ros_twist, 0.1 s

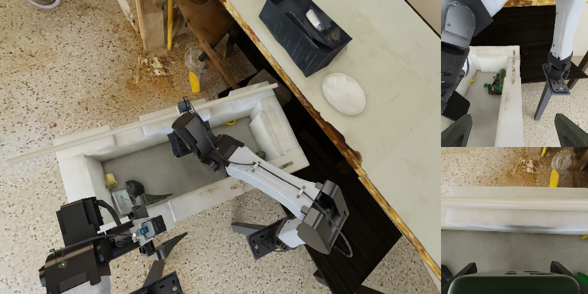R 424 -41 313, 59 6 -81, 4 -100 -4, 82. L 200 72 443, 2 -95 -32, -100 -2 -1, 91. Camera 203 69 993, 20 -28 -94, -38 -91 19

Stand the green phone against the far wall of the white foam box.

right_twist: {linear: {x: 0.012, y: 0.001, z: -0.063}, angular: {x: 0.00, y: 0.00, z: 0.00}}
right_gripper: {position: 0.070}
left_twist: {linear: {x: 0.000, y: 0.000, z: 0.000}, angular: {x: 0.00, y: 0.00, z: 0.00}}
left_gripper: {position: 0.092}
